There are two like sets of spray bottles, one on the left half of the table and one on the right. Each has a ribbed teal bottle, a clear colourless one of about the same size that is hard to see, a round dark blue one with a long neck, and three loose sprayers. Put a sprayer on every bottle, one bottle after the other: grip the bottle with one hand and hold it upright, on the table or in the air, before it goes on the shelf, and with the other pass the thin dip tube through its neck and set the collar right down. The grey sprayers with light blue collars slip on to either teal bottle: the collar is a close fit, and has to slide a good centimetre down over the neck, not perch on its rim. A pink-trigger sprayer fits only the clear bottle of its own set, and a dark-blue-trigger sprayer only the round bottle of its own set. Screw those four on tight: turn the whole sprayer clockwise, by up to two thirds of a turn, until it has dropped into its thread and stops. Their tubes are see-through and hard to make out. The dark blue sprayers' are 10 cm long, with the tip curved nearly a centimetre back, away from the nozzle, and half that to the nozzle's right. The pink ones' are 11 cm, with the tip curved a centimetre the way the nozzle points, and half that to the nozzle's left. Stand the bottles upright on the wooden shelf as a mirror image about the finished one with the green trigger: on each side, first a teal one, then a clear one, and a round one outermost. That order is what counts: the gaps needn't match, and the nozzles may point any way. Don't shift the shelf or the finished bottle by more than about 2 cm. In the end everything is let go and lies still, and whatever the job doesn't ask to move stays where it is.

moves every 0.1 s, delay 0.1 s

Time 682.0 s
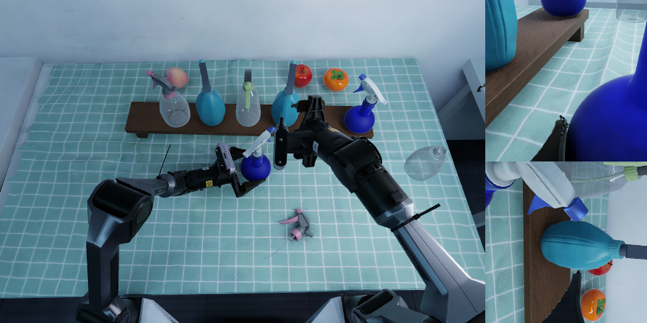C564 R528641343476565573497425566071 L511697341594517531531504405084

R502519469487485485500 L533515482501508502490
R501520470487484486500 L531514481501507502490
R500520474488485488500 L528513483501506502490
R500515480491489491500 L521511488500504502490
R499514483492490493500 L516510491500503502490
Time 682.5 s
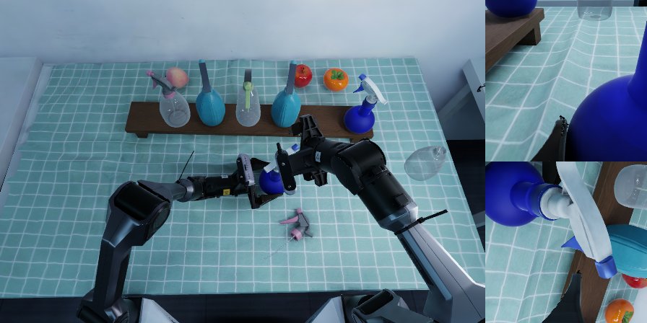C564 R530649332478580556470440574071 L524701332597517520519506402084

R499515485492491494500 L513509493500502502490
R499515486492491494500 L512509494500502502490
R499516487492492494500 L511508495
R500514490494494495500 L507507498
R500513492494495496500 L506507499500500502490
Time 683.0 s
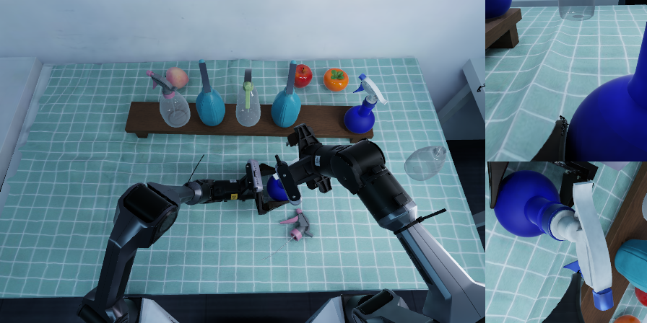C564 R529653327478585547458448574071 L529702328597518515514506401084

R500513492495496497500 L506507499500501502490
R500514492494496496500 L507508498
R500514492494495496500 L507508497500501502490
R500513492494496497500 L506508497
R500510494496497498500 L504507499
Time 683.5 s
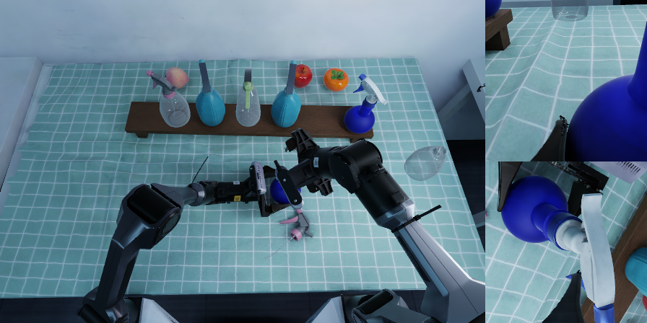C564 R529655325479588543453452574071 L532703326598518513512506401084

R500508495496498498500 L503506501
R501507496497499498500 L502506502
R501507497497499498500 L501506503
R500506497497500499500 L501506503
R500506497 L501506503
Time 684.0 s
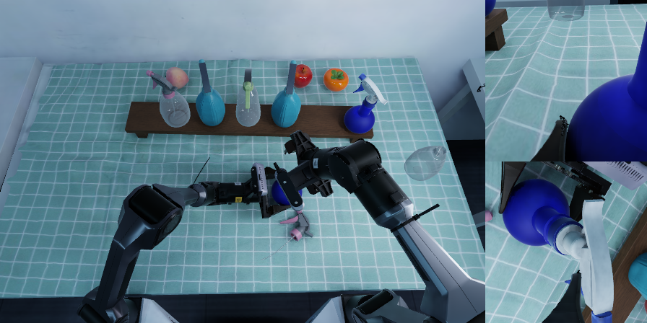C564 R529656325479588541451454574071 L532703325598518512511506401084

R500505498 L500505503
R500503498 L500503502
R500502499
hold
hold
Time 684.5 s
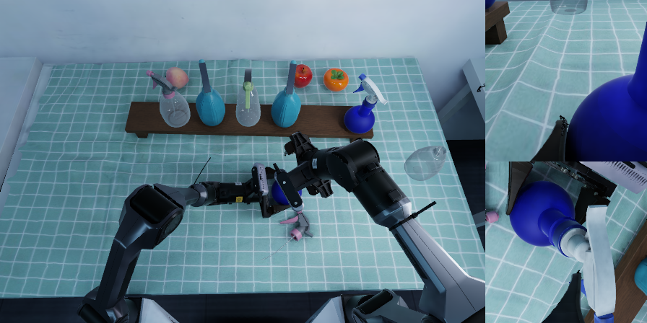C564 R529657324479590539451456575071 L532705326597520513512506401084

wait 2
R500506500497499498500 L500500500501500500490
R500512500494498496500 L500500501502500501490
R500522500489497493500 L499500502
R500527502486496491500 L499500502502500501490
R500531503487496491500 L499499502
R500531503489496492500 L498499502502500501490
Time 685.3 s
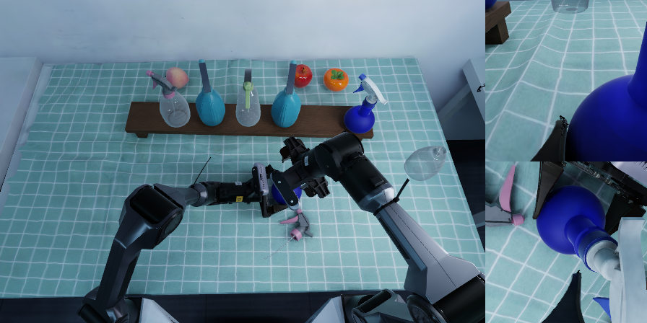C564 R529666324486596526445471578071 L532705326597520514512508401084

R500520503494497495500 L498499501
R500517504495498496500 L498499502502500501490
R499515505495499497500 L498498502502501501490
R499512504496499497500 L498498502
R500509504497499498500 L499498502503501501490
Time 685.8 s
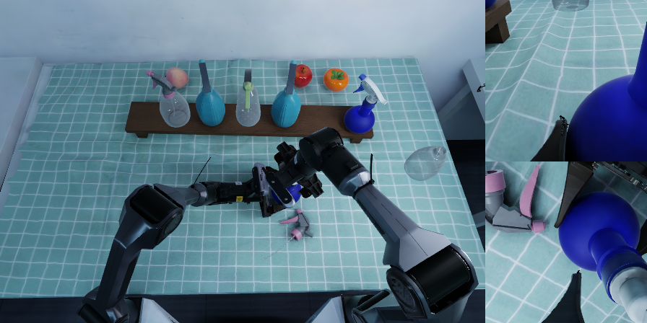C564 R529677324493599514441485579071 L532705327597521514512509401084

R500507504497499498500 L498498502503500501490
R500503504 L498497502503500501490
R500500503 L497497503503500501490
R500497503501500500460 L498497502
R500496503502500500460 L498498501
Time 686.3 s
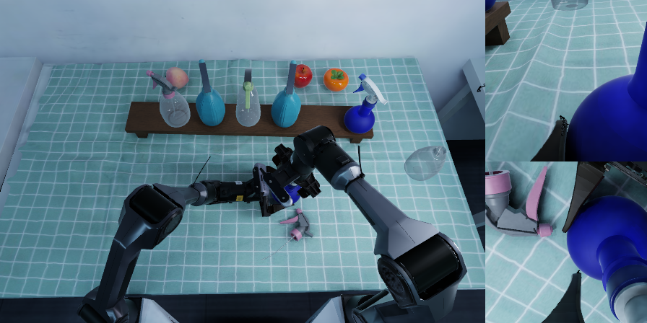C564 R529681324495599509440490579065 L532705327597522514511512401084

R500496503502500500460 L499498501
R500496504502500500462
R500496504502500500468
R499497504502500501468
R499497503501500501468
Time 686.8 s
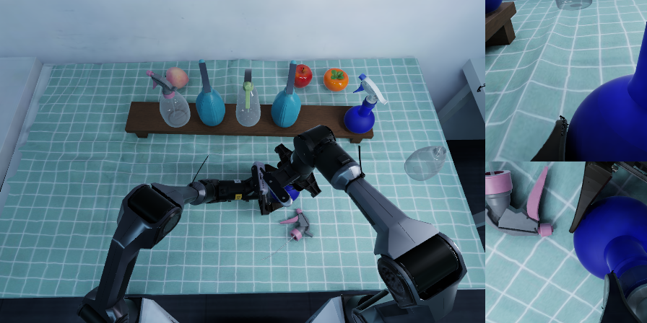C564 R529680324496600509440490579033 L531705328596522515512513402084

R500498502 L501500498
R501498501 L501500498
R501503501 L500501498
R500506502 L500501498
R500508502 L501501498
R500511502 L500501498
R500513502
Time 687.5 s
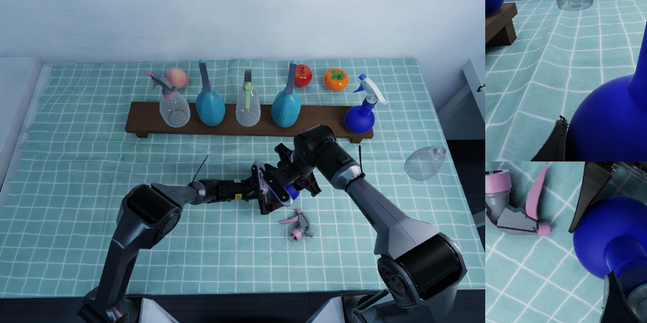C564 R529680324495599509440490579033 L531705329596522515513513402084

R500514502 L501500498
R500512502499520502490 L501498498
R500510502497540504490 L501497498
R500509501496556506490 L502496498
R499509501496562507490 L502496498
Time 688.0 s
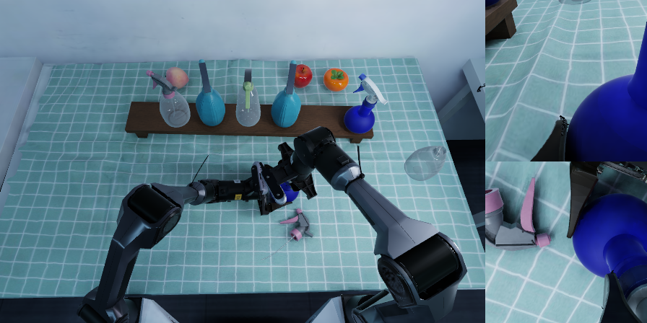C564 R529681325495599510453489587033 L531706329596524516513512402084

R500509500496563508490 L502496498
R500509500496563508490 L501496499
R500508499496562508490 L501497499
R500507499495562508490 L501498499
R500506498495562507490
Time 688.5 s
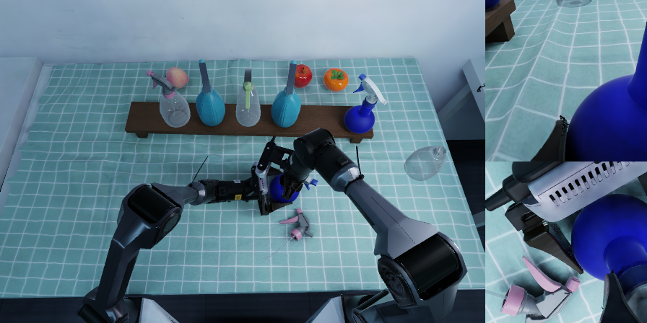C564 R529683325495599510545494589033 L531705328596523515512513402084

R500506499496562507490
R500506499496562507490
R500506499496562507490
R499506499496562508490
R499506498496563508490
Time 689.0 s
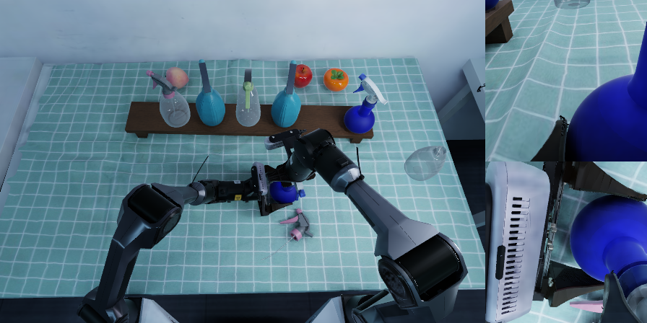C564 R530682325495599509597503525033 L531705328596522514512512401084

R499507498495564508490 L500500502
R498507498495565508490
R500500500500500500490 L500500500
R500500500500500500490 L500500500500500500490
R500500501501494499490
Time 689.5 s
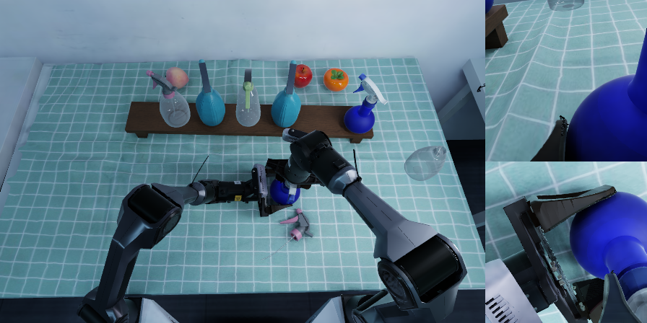C564 R529682323497600509595506471033 L531705327597522513510516402084

R499501501500496500490
hold
hold
R499505501501493499490
R499507501501488499490
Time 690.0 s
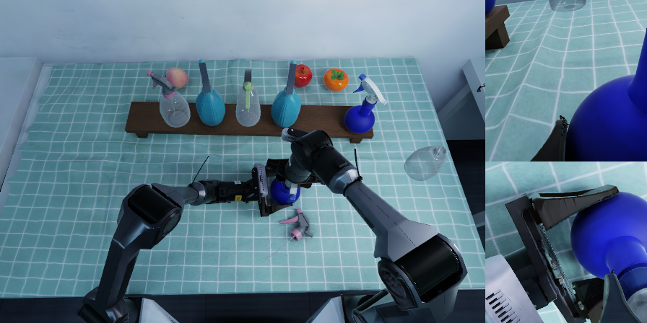C564 R529682323496600509596506474033 L531705327597522513510515402084

R499508501501488499490
R499508501501486498490
R499507500501484498490
R499506500500487499490
R499507500500492499490
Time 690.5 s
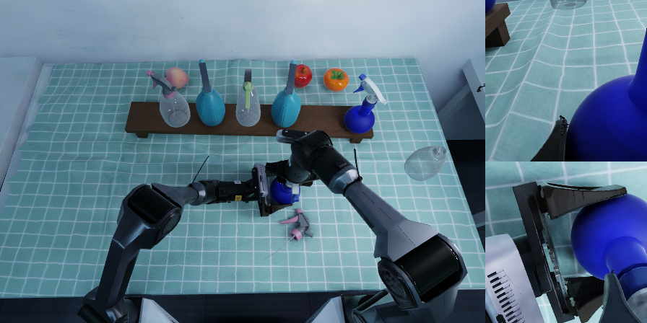C564 R529682324496599509599505491033 L531705327597522514510515402084

R500507500499506501490
R500506500499516502490
R500506500499524503490
R499506500498529504490
R500506500498531504490
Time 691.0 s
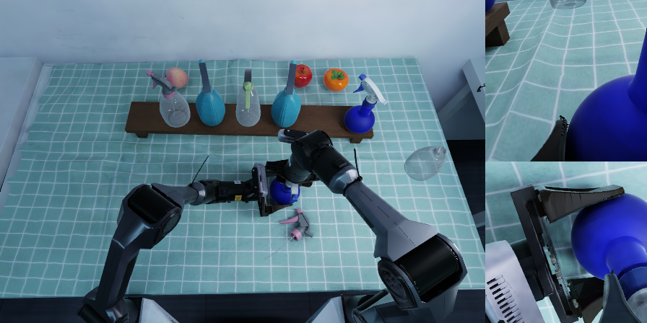C564 R529683324496599509598506480033 L531705327597522513510515402084

R500506500498533504490
R500500500500500500490
R500500500500500500490
L500499502
hold
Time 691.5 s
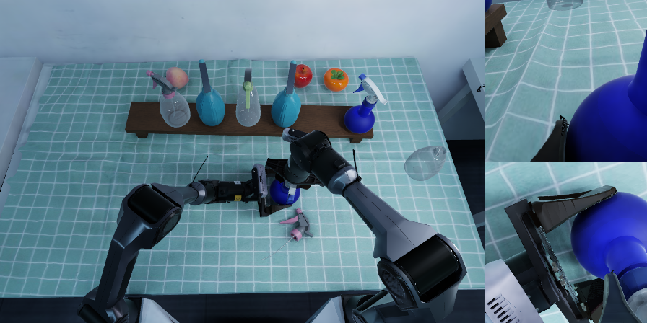C564 R529682323497600509595506470033 L531705326597522512509515402084

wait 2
R501497500500494499490
R503492500500486498490
R502493500500487498540
R502495498500489499540
R501497498500493499534 L499504499
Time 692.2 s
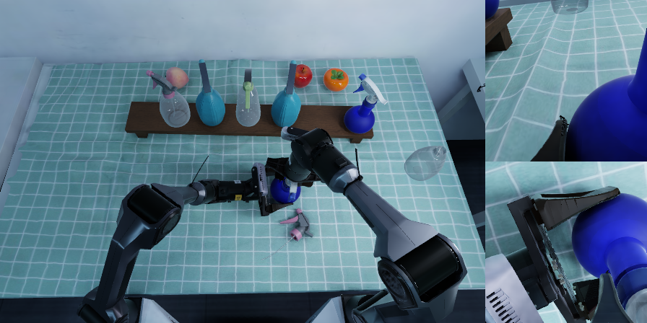C564 R529681324496599510597506477048 L532704327597520514511515402084

R501497497500496499514 L499506500
R501498496 L499506500
R501498496 L499505500
R501498497 L499505500
R501499498 L499505501
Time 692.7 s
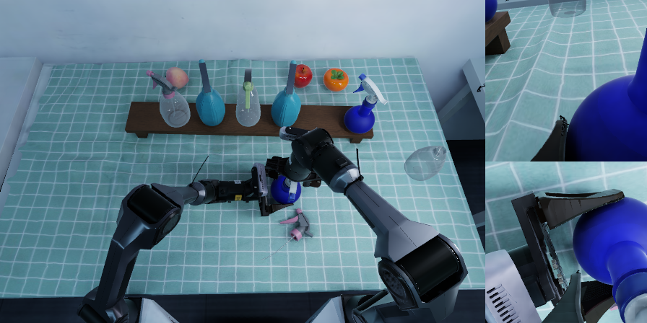C564 R529681324496599510598506481072 L532704327597520513510515402084

R500499498 L499504501
L499503501
R500492498500500501500 L499502501
R501484498502500502500
R501472497506500504500
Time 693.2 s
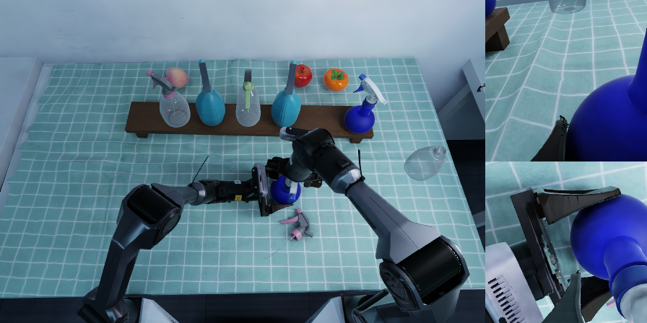C564 R530680323496599510598505482072 L532704327597521513510515402084

R499462496510500506500
R499457495513500508500
R499456493515500509500
R499463494514501508500
R498472494511501507500
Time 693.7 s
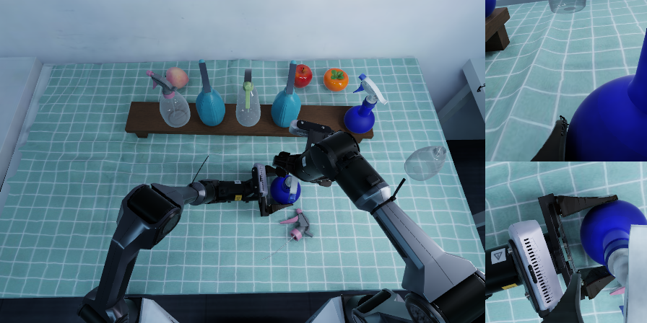C564 R531664321488596524597516484072 L532704327597521513510515402084

R498486498510482498500
R498495502511464490500
R498500503512449483500
R497501503512445480500
R498500503512444480500
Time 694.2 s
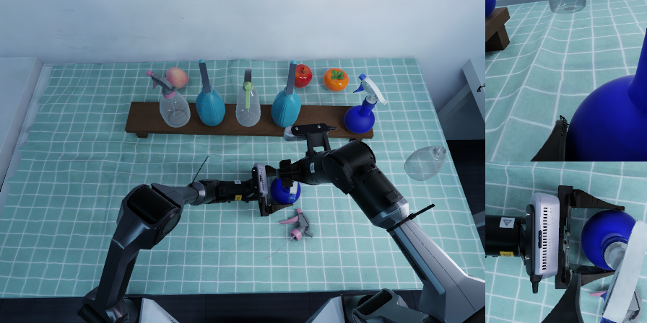C564 R531659319484594531597508524072 L532704327597521513510515402084

R498500503512444480500
R498500503511443480500
R498500503511444480500
R498500503511444480500
R499500502511444480500
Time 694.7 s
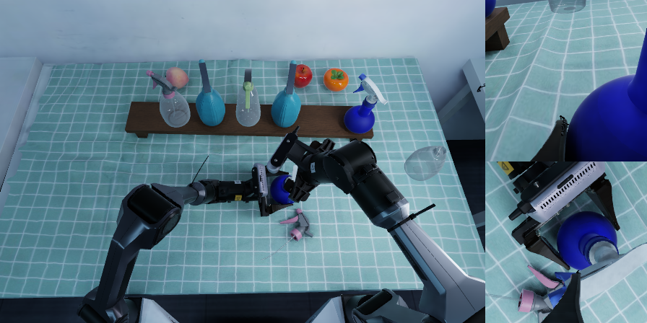C564 R531658320485593532547478585072 L532704327597521513510515402084

R499501502510444480500
R499501502510445479500
R499500502510445479500
R498500503510445479500
R498501503510444479500
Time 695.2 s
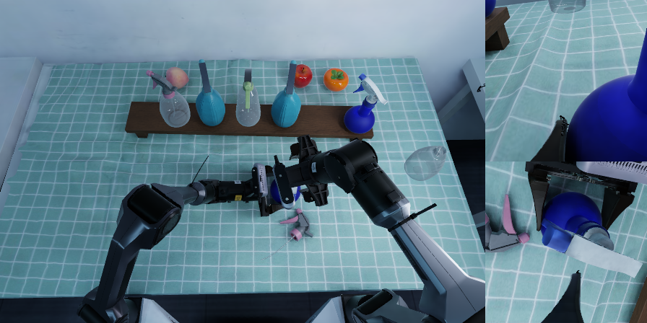C564 R531658320484593533466463586072 L532704327597521513510515402084

R498502503510444479500
R499502503506462486500
R499502503503480492500
R499502503501494498500
R499502503
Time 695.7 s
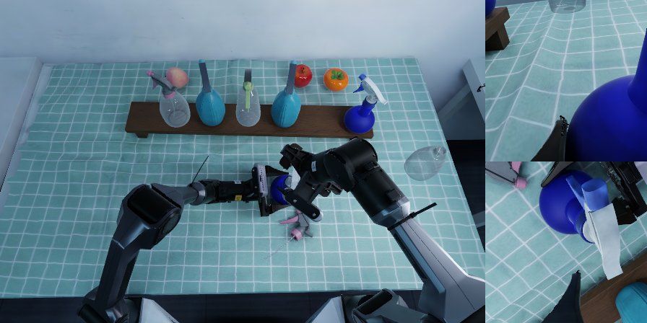C564 R530658320483593533419468549072 L532704327597521513510515402084

R499502503
R499502503
R499502503
R499501503
R499500503
R499499502
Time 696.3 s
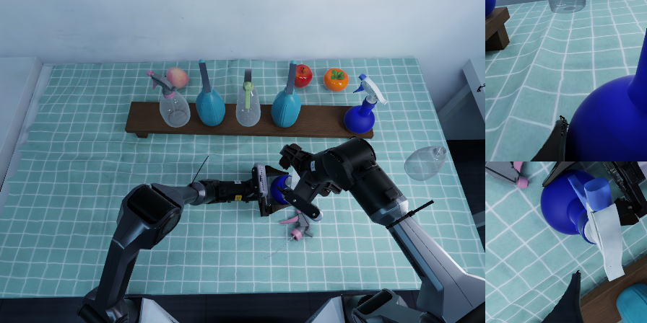C564 R530658320484593533419469549072 L532704327597521513510515402084

R500499502
hold
R499507502498501499500
R499514502495502498500
R499527503491502495500
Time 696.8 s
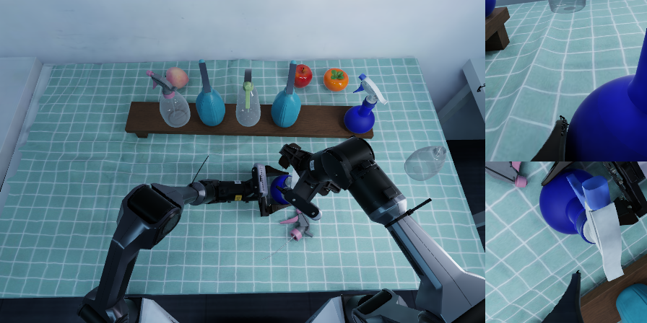C564 R530659321484593532419469549072 L532704327597521513510515402084

R499536503488501493500
R499539502488501493500
R499536501490500494500
R500525499493500495500
R501522499495500497500
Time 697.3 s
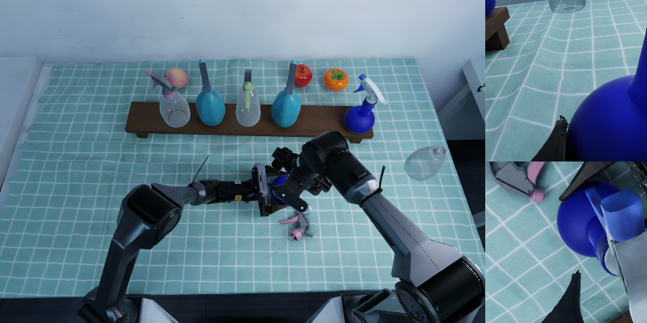C564 R529672323492598520417482553072 L532704327597521513510515402084

R501521499496500498500
R501519499497500498500
R501517498497500498500
R501515498
R502512498
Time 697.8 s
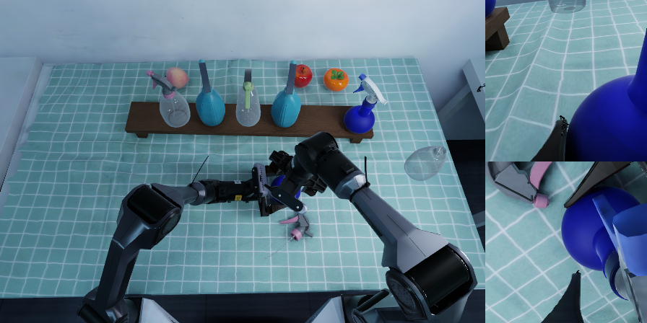C564 R529679324494598517416486553072 L532704327597521513510515402084

R502509497
R502506496
R502505496498500499460
R503504496498501499460
R503504496498500499460
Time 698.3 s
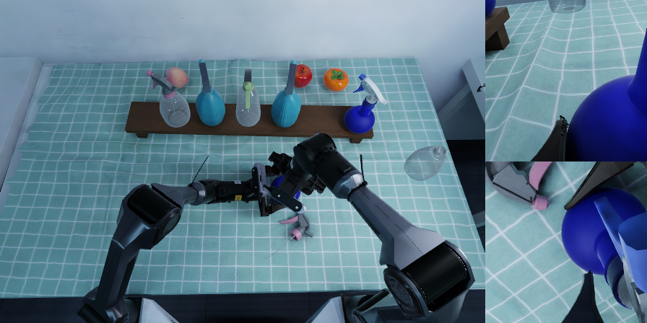C564 R529680324495598517416486553049 L532704327597521513510515402084

R502503497499500499461
R501502497499500500468
R501502497499500500468
R500501498499500500468
R500500498
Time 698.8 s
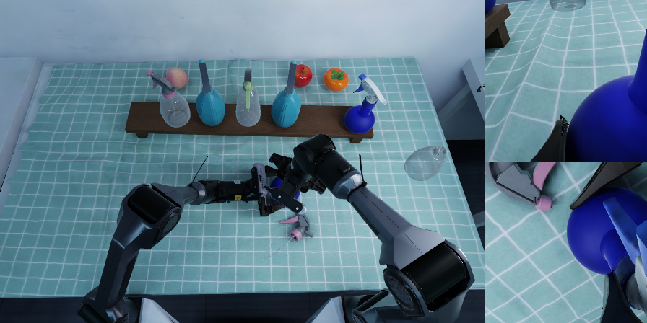C564 R529681324495599516416487553033 L531705327597522513510515402084

L501498500
R500503500
R500506501
R500506500
R499507500 L501498500
R499508500 L501497500
R499507500499508501490 L501496500
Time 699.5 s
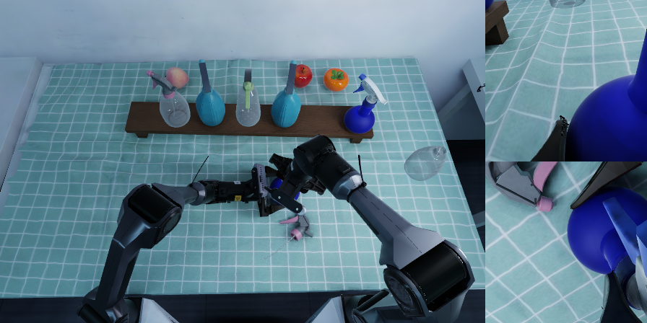C564 R529682324495599516416487553033 L531706327597523513510515402084

R500507501498516503490 L501496500
R500507501498523504490 L501497500
R500507500498527505490 L501497500
R500500500500500500490 L501497500
R500500500500500500490 L501497500
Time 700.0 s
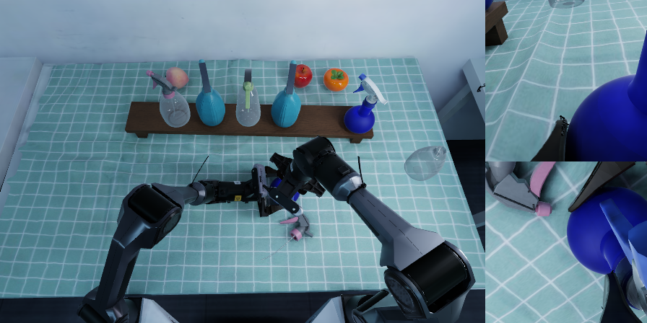C564 R529682324496598517421486559033 L531706327597523513509515402084

L501497501
L500498501
R500499500500500500540 L500498501
R500497500500500500540 L500498501
R500495499500500500534 L500498501
R500493500500500500514 L499502500
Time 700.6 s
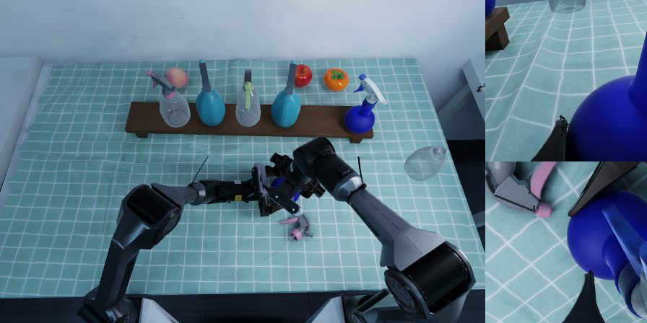C564 R529682323496598517421486560064 L532704327597521513510515402084

R500484499501500501500 L499505500
R500475498502500502500 L499505500
R501462497507500504500 L499505500
R501453496511500506500 L499504500
R500458496510500506500 L499504500
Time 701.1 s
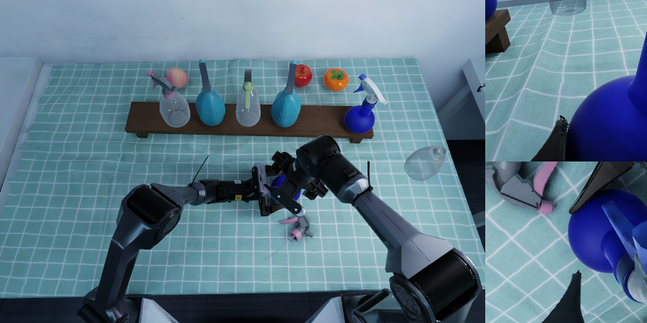C564 R530678322495598518421485560071 L532704327597521513510515402084

R503459500512502507529 L499504500
R506458503515503508529 L499503500
R513466514516509507516 L499503500
R521476524515515505500 L499503500
R527488533514519504500 L494500504500499501490
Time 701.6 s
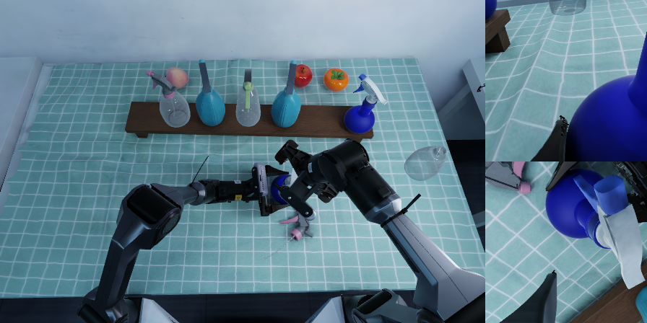C564 R532662322487593534426468559099 L532704327597521513510515402084

R531494536513521503500 L489497508499498500490
R524494528510516502500 L489496507
R525494528510515502500 L483492510499496500490
R529495530511516502500 L478488512499496499490
R525496526509514501500 L481488510499496499490
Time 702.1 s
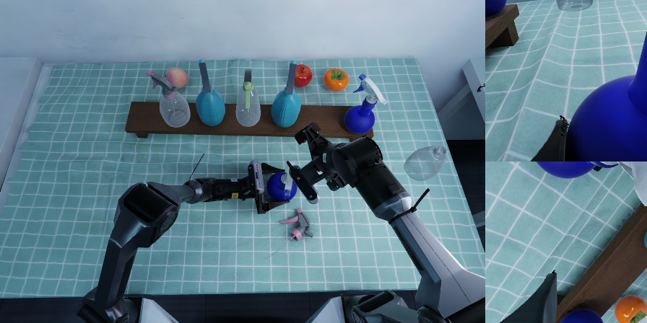C564 R543661333495587548443458570099 L528704329596522515512515402084

R528496526510515501500 L478486513498496499490
R531496527510516502500 L474483513498495498490
R527496524509514502500 L477484511498496498490
R530495524510514502500 L474483513498495498490
R534494524512515502500 L472482514498495498490
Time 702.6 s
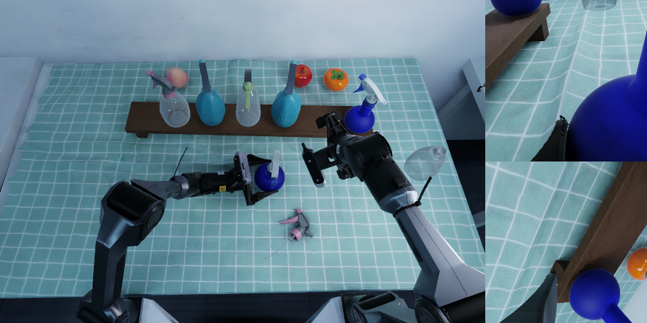C564 R554662342504582557459449576099 L519700335595522522519514403084

R530494521511513502500 L476483511498496498490
R532493521511514502500 L474482512498495497490
R535493522512514502500 L472481512498495497490
R531493519511512502500 L475483510498496497490
R534493518512513503500 L473483511499495498490
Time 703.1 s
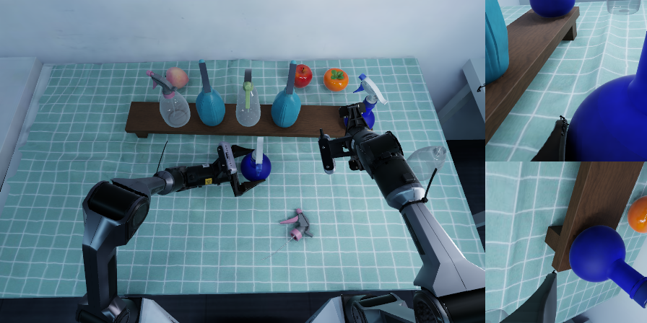C564 R567661349514575565476439576099 L509694342593521529527512404084

R537492518513514503500 L472482511498495498490
R533492516512512503500 L475484509498496498490
R535491515513511503500 L473483510498495497490
R538491514514512504500 L471483510498494497490
R534491512513510504500 L474484508498495497490
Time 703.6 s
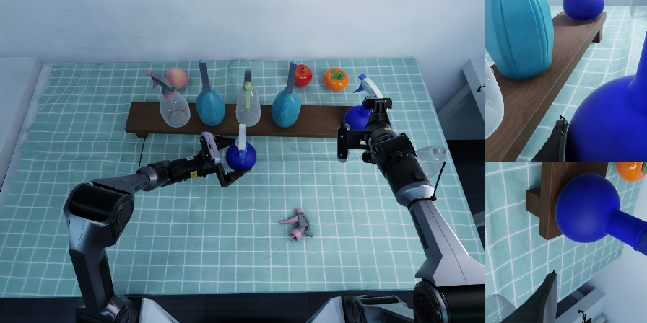C564 R581661354524566571492429570099 L498689347591520536534510407084

R536492511513510505500 L473484509499495498490
R538492510514511505500 L471483510499495498490
R534493508513509505500 L474485508498495498490
R535494506514509506500 L472484509498495497490
R538495505515509508500 L470483509498494497490
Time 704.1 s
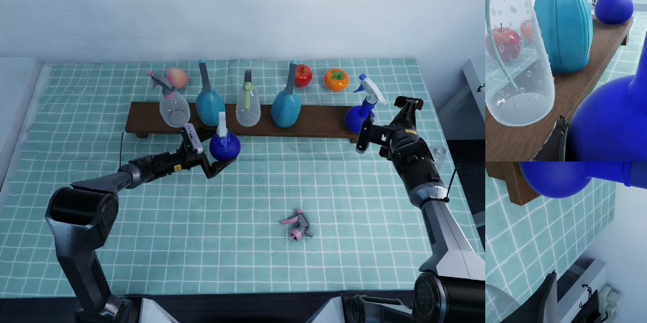C564 R596660357532557576507419558099 L487684353588519543542508410084

R532495504513507508500 L474485507498495498490
R532498501513506510500 L471484508498494498490
R535501499514506512500 L467484509498494498490
R527500499512505510500 L474487507499495498490
R525504497511505513500 L471486508499494498490
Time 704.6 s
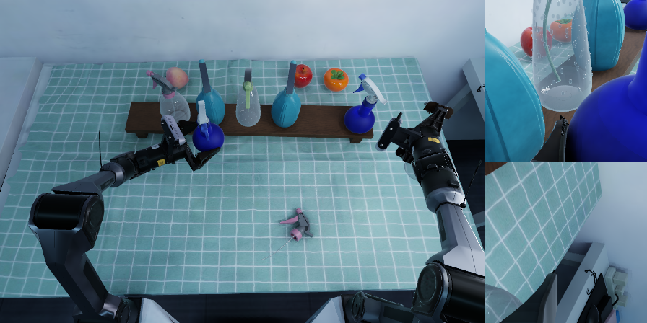C564 R611662356534549580524413544099 L475680357584518550550506414084

R526507494511504516500 L468483510499494498490
R520505496509503513500 L475484507500495498490
R517509493507501515500 L471483509500494498490
R517513490507501517500 L468482510500493498490
R512509493507501515500 L475485508500495498490
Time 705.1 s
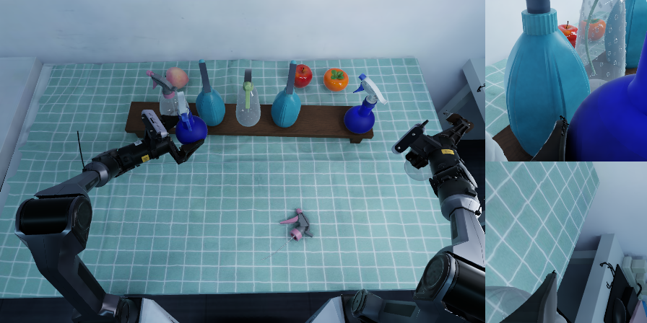C564 R620666353531547583543415532099 L464676361580518557558503418084

R511512491505500516500 L471485509500494498490
R511513490506501518500 L467484510500493499490
R508510492505500515500 L474486508500495499490
R507513490504500516500 L470486510500494499490
R507514489504501518500 L466487512500493499490
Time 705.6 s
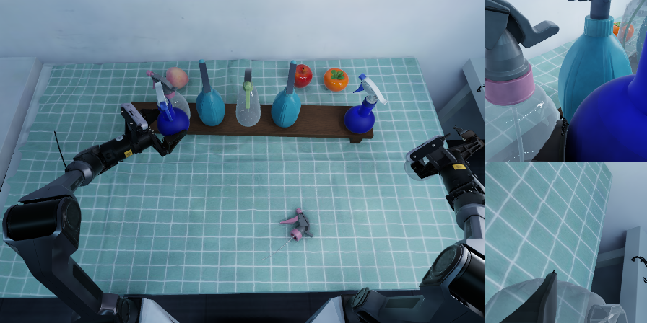C564 R626673348523549584562426526099 L452673365575518564565502424084

R505510491503500515500 L473489509500494499490
R505512490503500516500 L470491511499493499490
R505513488504500519500 L466493514499493499490
R503510491503500515500 L473494511499494499490
R503511489503501517500 L469499514499493499490
